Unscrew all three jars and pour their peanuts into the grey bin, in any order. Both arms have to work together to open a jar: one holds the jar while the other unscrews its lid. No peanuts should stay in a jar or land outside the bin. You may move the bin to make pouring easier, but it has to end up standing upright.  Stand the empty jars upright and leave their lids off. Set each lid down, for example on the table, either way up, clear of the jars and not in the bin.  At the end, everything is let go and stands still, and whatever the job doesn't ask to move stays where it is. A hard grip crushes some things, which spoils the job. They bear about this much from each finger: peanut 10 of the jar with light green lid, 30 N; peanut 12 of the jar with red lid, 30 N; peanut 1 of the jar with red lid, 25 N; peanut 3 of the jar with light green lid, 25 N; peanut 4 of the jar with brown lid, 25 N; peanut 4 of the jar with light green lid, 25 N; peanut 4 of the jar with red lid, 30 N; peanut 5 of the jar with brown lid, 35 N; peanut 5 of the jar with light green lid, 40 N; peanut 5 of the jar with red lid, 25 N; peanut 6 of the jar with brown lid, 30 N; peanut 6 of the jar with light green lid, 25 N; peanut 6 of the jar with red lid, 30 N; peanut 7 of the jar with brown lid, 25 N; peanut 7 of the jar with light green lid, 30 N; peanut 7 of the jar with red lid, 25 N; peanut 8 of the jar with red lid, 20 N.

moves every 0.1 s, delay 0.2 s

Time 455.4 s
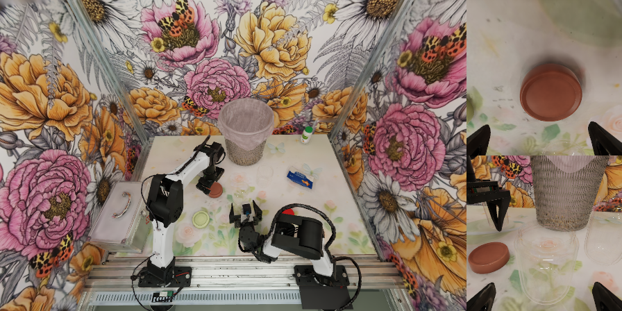C551 R505705346487509599599499514095 L469709370499600499551502586095

R502504500499500497500
R502503500499500497500
R502503500499500497500
R502503501
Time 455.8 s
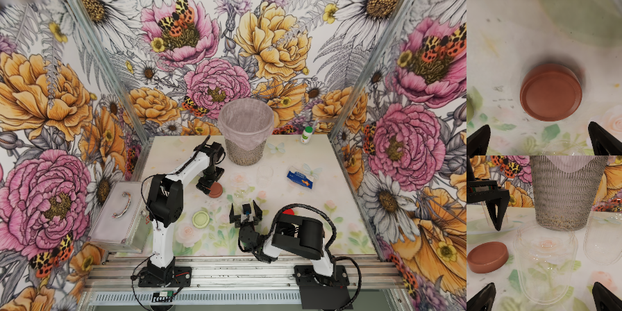C551 R505705346487510599599499513095 L469709370499600499551502586095

R501503501
R501503500
R501503500
R501503500
R501503501
R501503500
R501503500
R501503500
R501503501
R501503501
R501502500
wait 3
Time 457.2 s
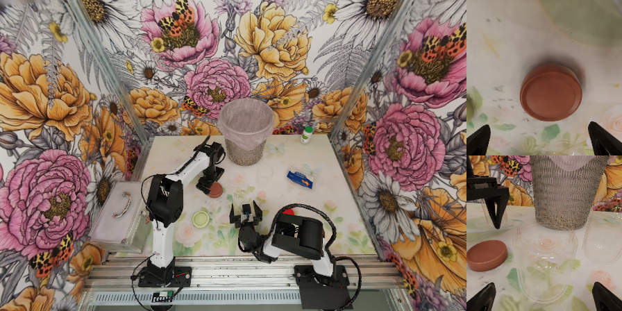C551 R505706346487510599599498513095 L469709370499600499551502586095

done
